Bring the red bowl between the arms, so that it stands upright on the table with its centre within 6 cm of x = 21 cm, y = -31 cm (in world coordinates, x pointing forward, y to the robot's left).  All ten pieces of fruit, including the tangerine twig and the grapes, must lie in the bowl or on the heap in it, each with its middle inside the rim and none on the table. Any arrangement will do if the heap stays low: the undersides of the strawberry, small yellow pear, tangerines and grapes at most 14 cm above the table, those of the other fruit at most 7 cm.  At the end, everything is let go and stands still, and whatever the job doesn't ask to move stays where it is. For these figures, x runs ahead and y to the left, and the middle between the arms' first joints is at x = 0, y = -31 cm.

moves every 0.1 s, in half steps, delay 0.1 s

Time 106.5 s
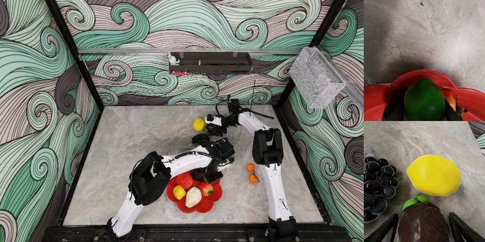C550 R535714415430569519506479598068 L528708338513599506544500410042

R502500501500500500460 L500500500500500500512
R502498501500500500460
R502498501500500500460
R502498501500500500460
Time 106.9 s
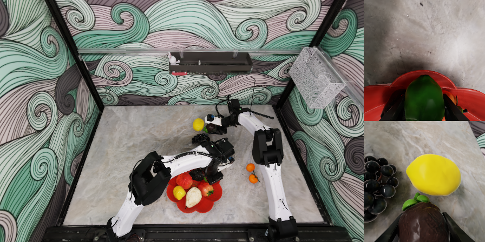C550 R535715415430569519506479598056 L528708338513599506544500410054

L497488501
L497474501
R502488501 L497444501503494497500
R500478500 L498416504507490494500
R500472500 L499402506508486491500
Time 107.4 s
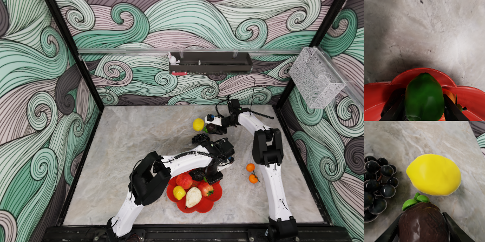C550 R535714415430569519506479598056 L528707338511599505545500411054

R500434496503498499490 L487370520514478484500
R501400492503496499490 L468344534520470480500
R500408491 L471366531517476481500
R499402473504494500490 L458392545517476481500
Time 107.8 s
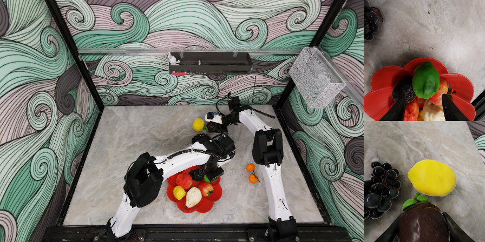C550 R535709415430570518506480598056 L526695338514598510552501415054

R498408451502492501490 L443424556515474485500
R495392437504492502490 L429440563515472487500
R493392451510492502490 L445450550514478489500
R488398442514490504490 L451454553518480484500
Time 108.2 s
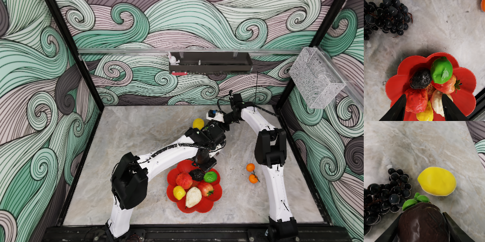C550 R536702409431571515505484599056 L518687345517597516563502422054

R485412430512490503490 L451462557519480482500
R485424415510488502490 L438468567521478481500
R484426441514490504490 L453464562521480483500
R484426443517490505490 L458466567521482481500
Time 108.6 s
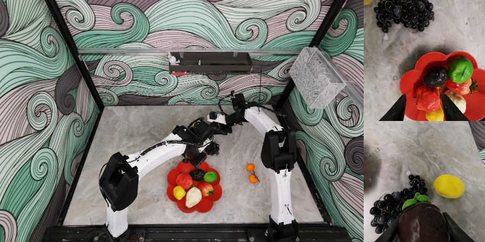C550 R535695398431571511502486599056 L508688352518596522571503429054

R485434434517490505490 L461470568524482480500
R485440415514490504490 L450476574524480480500
R484440436515490505490 L458470565521482481500
R483438438517490505490 L472468573524484480500
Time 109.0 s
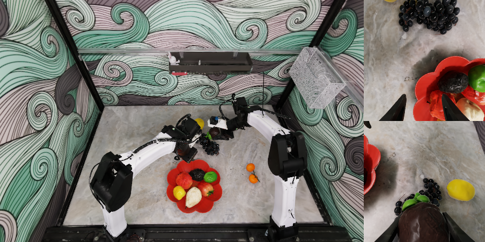C550 R534691387431572510499486599056 L500690360519594528578503437054

R486444433517490505490 L482470582525484478500
R488452414513490506490 L477476593527480479500
R487450435513490506490 L480476576521484481500
R484448436515490506490 L496484579521482483500
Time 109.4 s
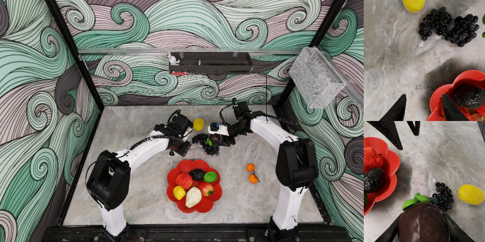C550 R532688375430571508496485599056 L495690370522590537584502445054

R487452431513492506490 L511496585518482484500
R487458409511490505490 L516504599518478484500
R487456429511492505490 L513494589518480484500
R488458433513494506490 L525476592523478482500
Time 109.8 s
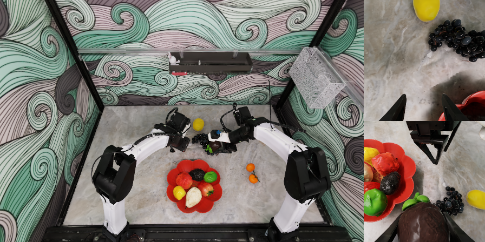C550 R531685364430571507492483598056 L495696378522589541588500452054

R488464427511494505490 L539466596528476482500
R489472410507494505490 L549468607529474480500
R488468432507494503490 L540474588524478484500
R491472435509496504490 L543476580522478485500
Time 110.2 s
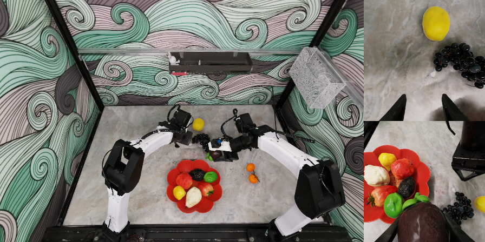C550 R529682352429570505488482598056 L499698390522585549593498462054

R492482429507496503490 L553474578522476484500
R494490410505496502490 L567472586525474483500
R493484431507496503490 L554472572522480484500
R493486436509498504490 L547474567522478485500
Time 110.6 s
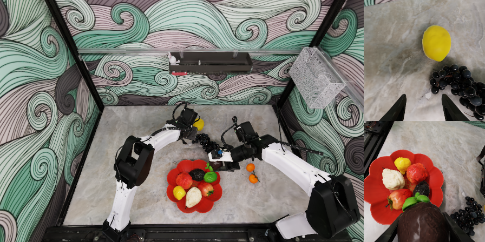C550 R528682339429570502485481597056 L507701399521581555596495471054

R492496433507498505490 L544472569522478485500
R492506418505496502490 L551472577522476484500
R492498438507498505490 L543472562519480487500
R493500451508500506490 L530472546516484489500
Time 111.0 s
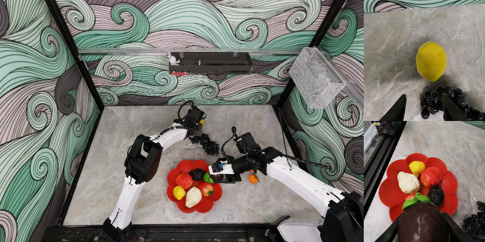C550 R526683327429570500482481597056 L514702407519577561598492480054

R495504463507500505490 L519468537515488491500
R495510461507500503490 L514466532514490493500
R495506467507500503490 L513468530513492495500
R496502474508500506490 L512472527511492494500
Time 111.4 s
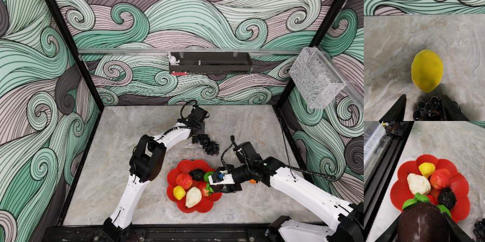C550 R526686320429570499480482596056 L516703410518575564598490484054

R495498482508502506490 L511474525511494496500
R496494489508502506490 L508474521511496496500
R495494491508500506490 L507472518510496498500
R497494492508500506490 L506470516510496498500
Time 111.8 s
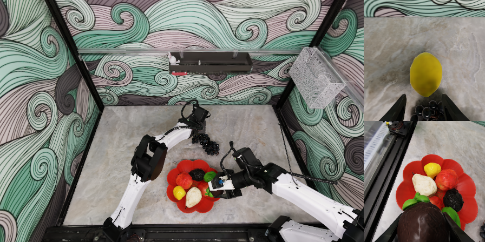C550 R525688316429570499480482596056 L517703411517574565598489486054

R497498488508500506490 L506472516510498498500
R497498486508500506490 L506472516508498497500
R497494488508500506490 L504472515508498497500
R498490495508500506490 L504472515508498497500
